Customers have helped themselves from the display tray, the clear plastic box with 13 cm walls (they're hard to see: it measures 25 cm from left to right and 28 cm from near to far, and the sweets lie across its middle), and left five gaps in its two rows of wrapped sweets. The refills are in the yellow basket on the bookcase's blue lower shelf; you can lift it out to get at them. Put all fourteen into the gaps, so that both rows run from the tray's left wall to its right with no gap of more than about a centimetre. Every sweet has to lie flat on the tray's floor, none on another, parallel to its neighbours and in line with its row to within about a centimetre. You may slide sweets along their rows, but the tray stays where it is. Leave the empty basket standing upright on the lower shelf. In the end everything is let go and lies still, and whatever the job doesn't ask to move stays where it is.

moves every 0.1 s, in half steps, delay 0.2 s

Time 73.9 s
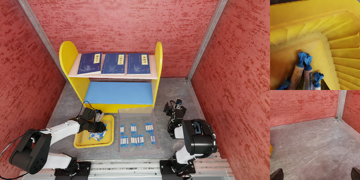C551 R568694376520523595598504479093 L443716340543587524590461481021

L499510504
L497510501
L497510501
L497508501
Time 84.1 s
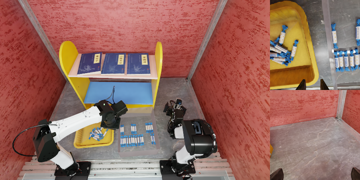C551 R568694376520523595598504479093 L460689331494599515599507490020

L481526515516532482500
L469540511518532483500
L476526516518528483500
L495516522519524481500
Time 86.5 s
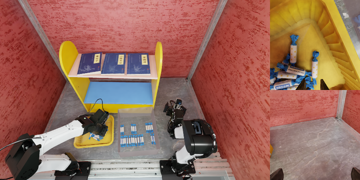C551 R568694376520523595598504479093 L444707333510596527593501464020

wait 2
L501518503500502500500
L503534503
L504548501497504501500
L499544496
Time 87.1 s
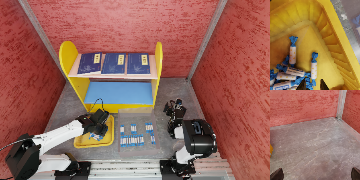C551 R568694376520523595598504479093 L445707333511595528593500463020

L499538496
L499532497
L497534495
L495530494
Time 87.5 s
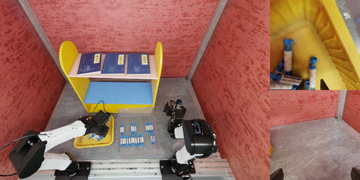C551 R568694376520523595598504479093 L446712334511595528593500462020

L495528494
L495528494
L494532492
L494534492
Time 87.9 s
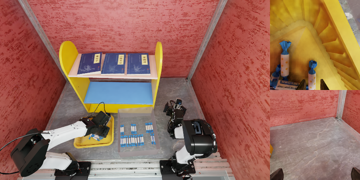C551 R568694376520523595598504479093 L446714334512595528592500462020

L494526492
L494520492
L494514492
L494514492
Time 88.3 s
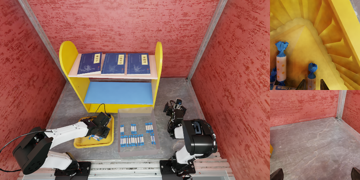C551 R568694376520523595598504479093 L446717334512595528592500462020

L493516489
L493516489
L493514489
L495508494
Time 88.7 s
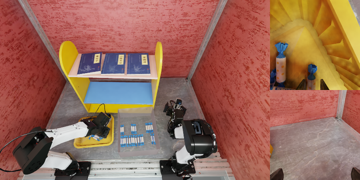C551 R568694376520523595598504479093 L446717334512595528592500462020

L499502497
hold
hold
L498500499500500500487
L500500500500500500487
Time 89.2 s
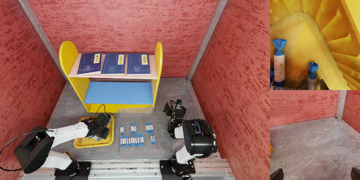C551 R568694376520523595598504479093 L445719333511596527592500462020

L500500500500500500494
hold
hold
hold
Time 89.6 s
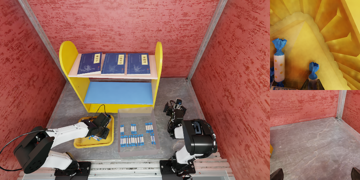C551 R568694376520523595598504479093 L445719333511596527592500462011

L500498500
L502496501503500499500
L501478503509500492500
L503460503514500488500
L506432502514486490500
L508410502508472494500
L509402497500460500500
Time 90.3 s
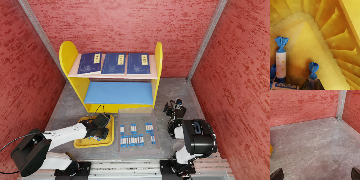C551 R568694376520523595598504479093 L445716333513595530593499462011

L511396491497454503500
L503398482494448506500
L493404475491446508500
L489406474491444510500
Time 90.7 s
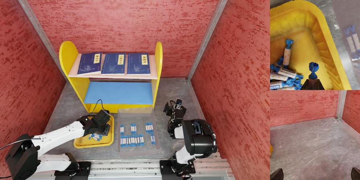C551 R568694376520523595598504479093 L450702333512594533597497475011

L486412471490442512500
L482442476492456512500
L474470482494470513500
L469490486496482511500
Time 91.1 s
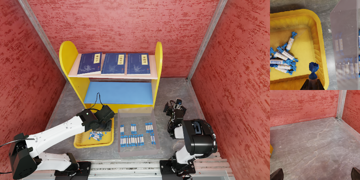C551 R568694376520523595598504479093 L453687331505595532600496497011

L475494492497488510500
L486490498500492506500
L489490501503494505500
L493490502
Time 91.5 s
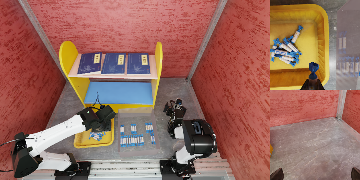C551 R568694376520523595598504479093 L451686329499596529600499506011

L495492503
L499494502
L502496501
hold
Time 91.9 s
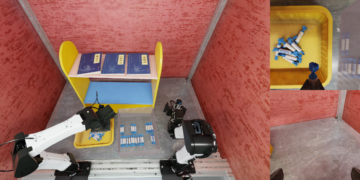C551 R568694376520523595598504479093 L450685329496595530600501509011

hold
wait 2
L532478512500502508500
L560456523498500518500
L582462534500500521500
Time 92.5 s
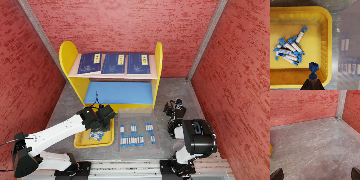C551 R568694376520523595598504479093 L450684329496595530600502509011

L574484531499498523500
L554506523496496526500
L527508513495494522500
L529518513498494520500
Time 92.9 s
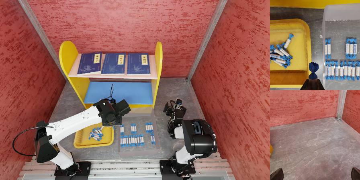C551 R568694376520523595598504479093 L466679336490595531599508506011

L533526515499496523500
L552536522498496527500
L533532515497498522500
L512550508497496522500
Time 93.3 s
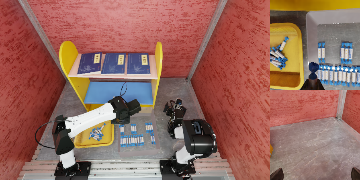C551 R568694376520523595598504479093 L475681339482594530598517507011

L493560502499496525500
L501576504499498525500
L501566503498498520500
L499568502498498518500
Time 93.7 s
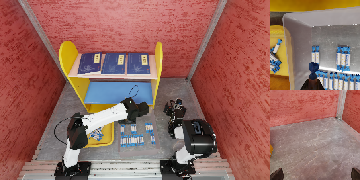C551 R568694376520523595598504479093 L480689341473592530596526508011

L495568503502498515500
L492576504503498516500
L489576501501498517500
L488570498500498515500
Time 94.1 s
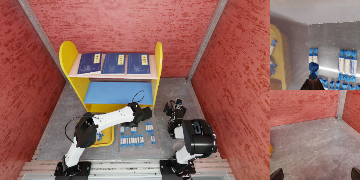C551 R568694376520523595598504479093 L482699341466589529594533508011

L488558498499498510500
L486550498500500508500
L486546498500500508500
L486544498500500508500
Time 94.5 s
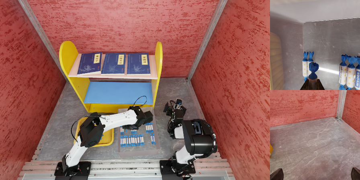C551 R568694376520523595598504479093 L482708342462588529592537508011

L487540496500500508500
L485538495500500508500
L485536495498500508500
L483538495497500510500
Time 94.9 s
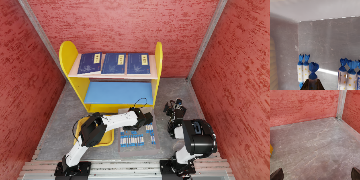C551 R568694376520523595598504479093 L482712342462588530592537508011

L483534495497498510500
L481528494497498510500
L481522494497498510500
L479518493497500510500
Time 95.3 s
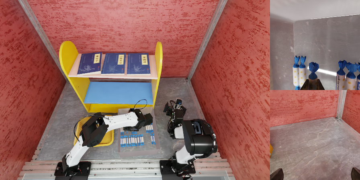C551 R568694376520523595598504479093 L482714342462588530592537508011

L479518493497500510500
L479518493497500510500
L483514495498500508500
L489510496
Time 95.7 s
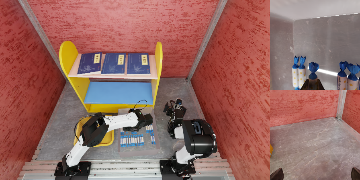C551 R568694376520523595598504479093 L482715342461587529592538509011

L494504498
hold
hold
hold
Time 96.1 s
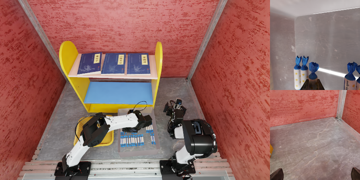C551 R568694376520523595598504479093 L480717341459586529591541508011

L502496501501500498510
L502492501501500498510
L502474501504500495507
L502456501505500489500
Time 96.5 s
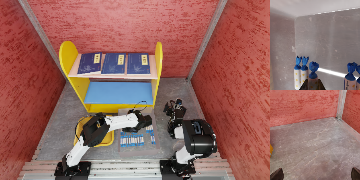C551 R568694376520523595598504479093 L480717341459586529591541508016

L502420501505506485500
L506380502502512480500
L509344505500520475500
L506330500497526476500
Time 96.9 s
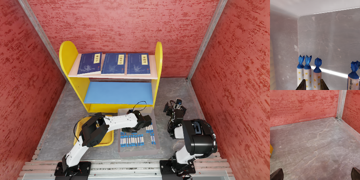C551 R568694376520523595598504479093 L479714341460587530591540508020

L482336498493532477500
L455350496488536477500
L428390496488534479500
L413428496489532482500
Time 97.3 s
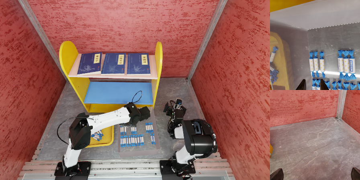C551 R568694376520523595598504479093 L480692343474590535596528498020

L418460493488532484500
L433484500491532481500
L444492506495532477500
L445498508498530474500
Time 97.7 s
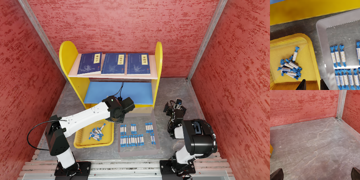C551 R568694376520523595598504479093 L464682343482593532596524486020

L454508513500532473500
L460520515501532471500
L468526515503534470500
L478534518505534470500
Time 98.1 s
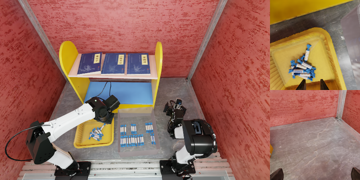C551 R568694376520523595598504479093 L449686342488595527596518477020

L487536521508534469500
L497532524510532469500
L507518525513528473500
L519510527514524475500
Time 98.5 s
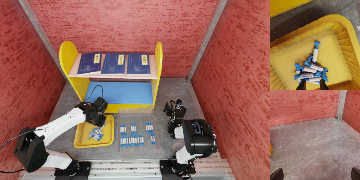C551 R568694376520523595598504479093 L438696341497597523594511468020

L523504526515520478500
L521504526515516479500
L520502523514512481500
L520498523514512481500
